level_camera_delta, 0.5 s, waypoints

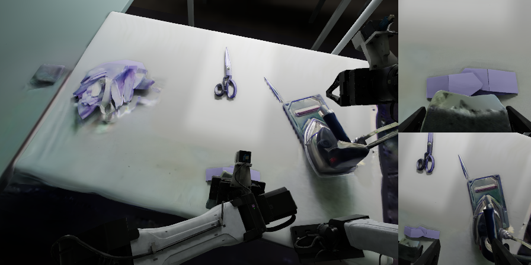R 318 398 264, -7 90 43, 100 3 9, 64. L 100 629 111, 1 83 56, 99 6 -11, 94. Camera 701, 0 92 39, 100 0 0

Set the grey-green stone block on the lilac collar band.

R500500500500500500501 L516481515512498493459
